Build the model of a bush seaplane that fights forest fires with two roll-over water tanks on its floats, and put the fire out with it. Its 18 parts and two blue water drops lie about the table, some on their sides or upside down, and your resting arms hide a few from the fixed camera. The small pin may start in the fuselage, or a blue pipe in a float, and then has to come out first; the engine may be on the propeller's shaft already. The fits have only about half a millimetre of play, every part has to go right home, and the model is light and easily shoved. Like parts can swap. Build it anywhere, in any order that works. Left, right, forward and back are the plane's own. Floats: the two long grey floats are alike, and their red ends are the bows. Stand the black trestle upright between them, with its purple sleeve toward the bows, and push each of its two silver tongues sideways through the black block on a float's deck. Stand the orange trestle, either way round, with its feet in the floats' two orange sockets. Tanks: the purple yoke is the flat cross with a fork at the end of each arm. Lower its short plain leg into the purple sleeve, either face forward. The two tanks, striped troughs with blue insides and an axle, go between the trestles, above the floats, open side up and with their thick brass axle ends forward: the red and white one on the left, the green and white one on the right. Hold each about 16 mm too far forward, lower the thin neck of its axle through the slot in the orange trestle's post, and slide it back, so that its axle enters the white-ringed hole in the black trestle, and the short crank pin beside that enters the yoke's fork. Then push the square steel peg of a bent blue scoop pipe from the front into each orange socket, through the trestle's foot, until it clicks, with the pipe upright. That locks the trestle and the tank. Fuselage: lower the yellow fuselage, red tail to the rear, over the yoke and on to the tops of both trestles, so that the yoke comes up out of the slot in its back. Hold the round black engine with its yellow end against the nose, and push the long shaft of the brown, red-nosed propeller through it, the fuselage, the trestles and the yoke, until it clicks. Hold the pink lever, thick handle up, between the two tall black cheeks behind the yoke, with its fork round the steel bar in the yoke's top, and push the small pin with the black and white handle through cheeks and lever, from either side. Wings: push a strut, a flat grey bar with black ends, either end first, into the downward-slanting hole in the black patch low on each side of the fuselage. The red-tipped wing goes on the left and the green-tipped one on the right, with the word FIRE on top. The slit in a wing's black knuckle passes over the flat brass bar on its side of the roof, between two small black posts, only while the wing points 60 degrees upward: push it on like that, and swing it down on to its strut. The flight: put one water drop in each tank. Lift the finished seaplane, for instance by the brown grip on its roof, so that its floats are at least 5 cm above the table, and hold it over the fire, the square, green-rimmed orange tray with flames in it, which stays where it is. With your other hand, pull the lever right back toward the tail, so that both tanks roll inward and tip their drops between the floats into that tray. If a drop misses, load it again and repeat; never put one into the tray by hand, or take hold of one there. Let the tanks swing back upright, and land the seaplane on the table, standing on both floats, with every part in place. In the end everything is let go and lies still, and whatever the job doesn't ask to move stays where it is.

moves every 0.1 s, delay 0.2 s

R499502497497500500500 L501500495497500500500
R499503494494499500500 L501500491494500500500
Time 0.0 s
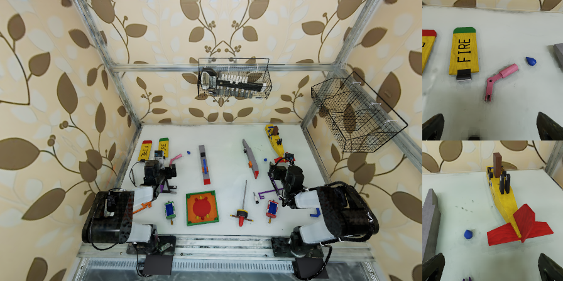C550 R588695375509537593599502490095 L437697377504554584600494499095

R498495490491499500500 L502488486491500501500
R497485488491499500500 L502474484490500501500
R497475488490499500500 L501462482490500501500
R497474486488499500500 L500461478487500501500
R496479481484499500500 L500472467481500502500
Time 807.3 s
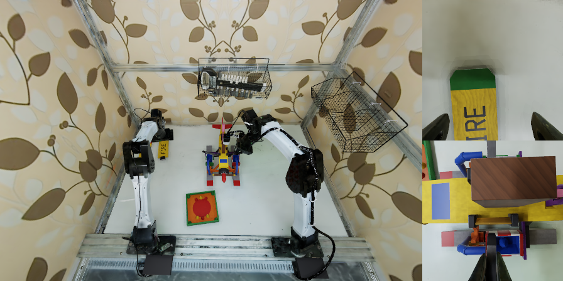C550 R528679381454589503506500600009 L426704427501593537600495509084

R500502501 L480505490496496505500
L480505491496496505500
L482505491496496504500
R500502501 L485505491496497503500
R500502501 L487505491497497503500
L488505491496497503500
L488504492497497503500
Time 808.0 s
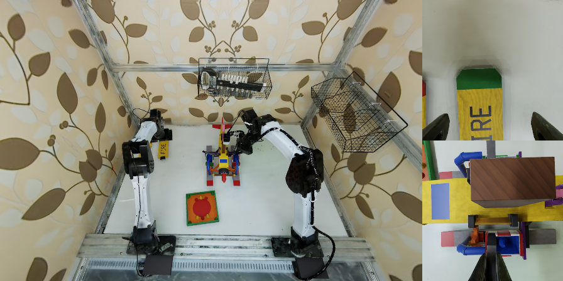C550 R528679381454589503506500600009 L424705427499593536599497510084

L488501494497497503500
R500502500 L488501493497497503500
L488501493497497503500
L488501493497497503500
L488501494497497503500
L488501494497497503500
L489501494498498502500
L490500495498498502500
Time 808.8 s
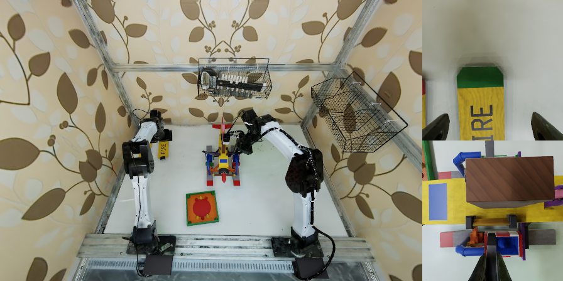C550 R528680381454589503506500600009 L423706426498594535599498511084

L491501495498498502500
L492500495
L492501495
L492501495
L493500495
L492501495
L492500495
L492501495
L493501495
L492501495
L492500495
L492500495
L493501495
L493501495
L492501495
L492500495
L493501495
L493500495
L492501495
L493500495
L493500495
L492500496
L493500495
L493501495
L493500495
L493501495
L493501495
L492501495
L492501495
L493500495
L492500495
L492501495
L493501495
L493500495
L493501495
L492501495
L492500495
L492501495
L493500495
L493500495
L493501495
L492501495
L492500495
L493501495
L493500495
L493500495
L492501495
L493501495
L493500495
L493500495
L493501495
L493501495
L493500495
L493501495
L493500495
L493500495
L493501495
L493500495
L492500495
L493500495
L493502496
R499500500 L493503496
R498501500 L493506495
R497501500 L492509495498498501500
R496502500 L492512495497498500500
R495503500 L492514496497498500500
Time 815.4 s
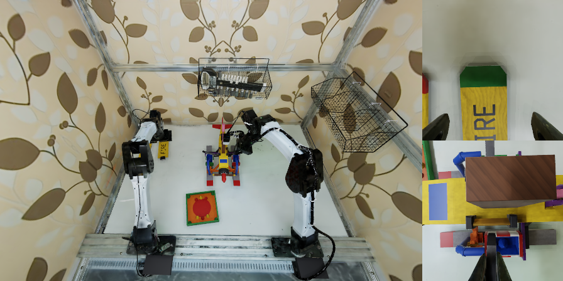C550 R528680381454589503507500600009 L423706426498594535599498511084

R494504500500499500492 L493514496497498500500
R493504500 L493513497
R493504501 L494510498
R493503502500498500492 L494509498
R493502502 L494510497
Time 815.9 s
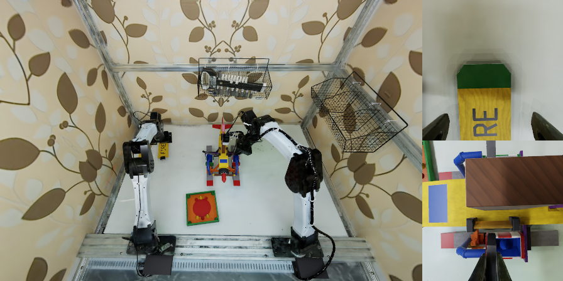C550 R527681381454589502507501600009 L422710425498594533599498512084

R493500502 L494511497
R493497502 L494512497
R493494503503498501492 L494512497
R494494503503498501492 L494511497
R494495504503498501492 L494511497
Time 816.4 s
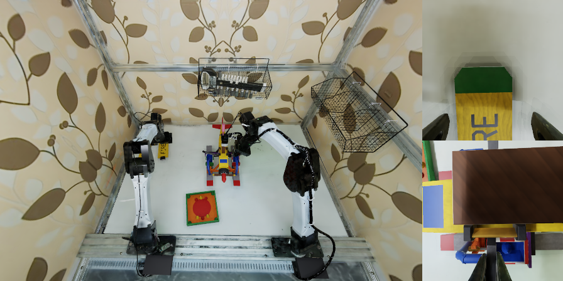C550 R526683381455589500506503600009 L422712426498594533599498512084

R494495504503498501492 L494510496
R493495504503498501492 L494511496
R494495504503498501492 L494510496
R494494504503499501492 L494508496
R494494504503499501492 L494507496
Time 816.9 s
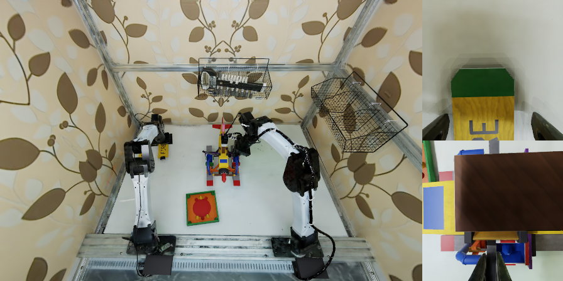C550 R526683380455589499505503600009 L422714426498594534599498512084

R495494504503499501492 L494506495
R495494504503499501492 L494506495
R495494504503499501492 L494506495
R495494504503499501492 L494505495
R495494504503499501492 L494505496
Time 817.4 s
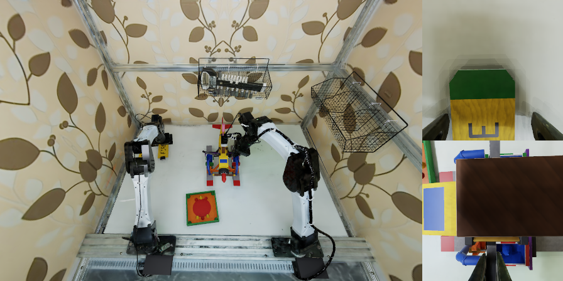C550 R526683380455589499505503600009 L422715426498594534599498512084

R496495504 L494505496
R497497503 L494505496
R499499502 L494505496
L494505496
L495504496
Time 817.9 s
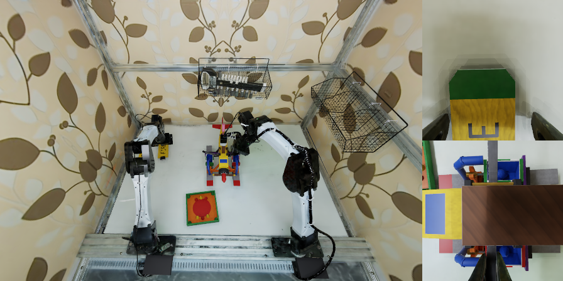C550 R525682381454589501505501600009 L422715426498594533599498512084

L496503496
L497503496
L498503496
L497503496
L497503496
L497503496
L497503496
L498503496
L498503496
L498503496
L498503496498499500460
L497503496498499500460
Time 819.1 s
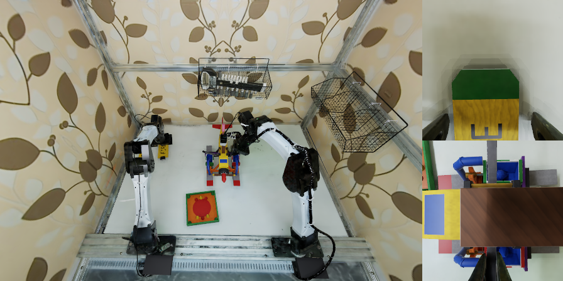C550 R524682381454589501505501600009 L421715426498594533599498512084

L500502497498500499460
L503502497498500499460
L503502497498500499460
L503502497498500499460
L503502497
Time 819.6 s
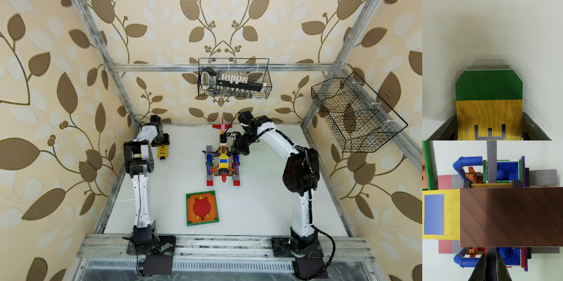C550 R524682381454589501505501600009 L420715426496594533599500514062

R499500500 L503502497
L503502497
R499501500 L503502497
R499501500 L503502497
R498502500500499500492 L502502497
R498502500 L503502497
R498502500 L503502497
R498501500 L503502497
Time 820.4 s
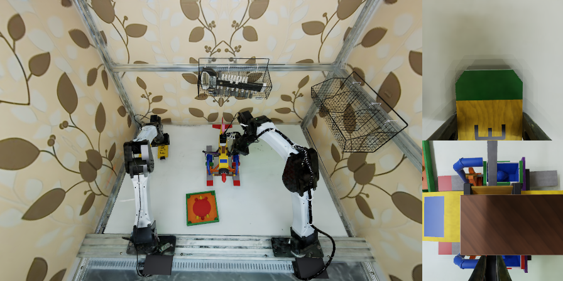C550 R524682381454589501504501600009 L420715426496594533599499514062

R498500500 L503502497
R498500500 L503502497
R497500500500499500492 L502502497
R496501500 L502502498
R496501500 L502502498
R496500499 L502501498
R497499499 L502501499
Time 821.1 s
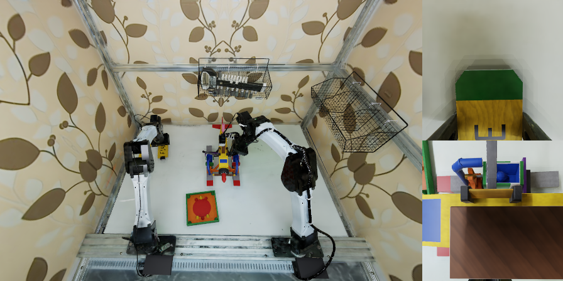C550 R523683382454589501503501600009 L420715426496594533599499514062

R497499499 L502501499
R497499499 L502501499
R497499499 L502502499
R497499499 L502501499
R497499499 L502501499
R498498498 L502501499
R498498499 L502501499
R498498499 L502501499
R498498499 L502502499
R498498499 L502502499
R498498498 L502501499
R499498499 L502501499
R499498499 L502501499
R499498499 L502501499
R499498499 L502501499
R498498499 L502499498
R498498499 L502496497
R498499499 L503485497500501499490
R497499499500499501492 L504474497502501499490
R497499499 L508464495506501497490
R496500499 L510454495511500496490
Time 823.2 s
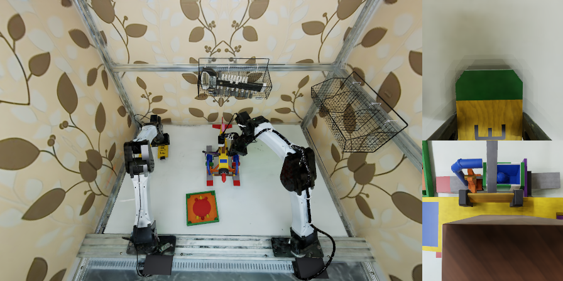C550 R522683382455589500503501600009 L420715425496595532599499514062

R495500499 L514446490517500494490
R495500499 L516440494524500493490
R495500500 L519434497530500492490
R495500500500498501492 L520430502533500492490
R495500500 L515437510531500494490
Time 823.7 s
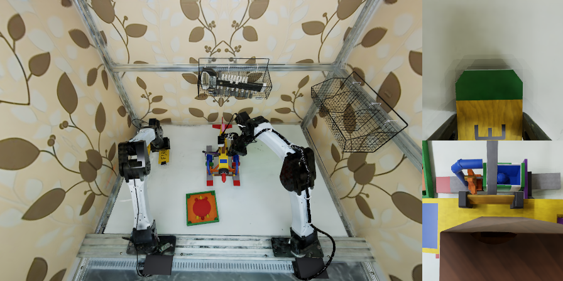C550 R522684382455589500503501600009 L425712412505595530598490515062

R496499499 L514438509531500494490
R496499499 L516439505531500493490
R496499499 L516442499529500494490
R497499499 L517437498530500493490
R496499499 L518434498532500492490
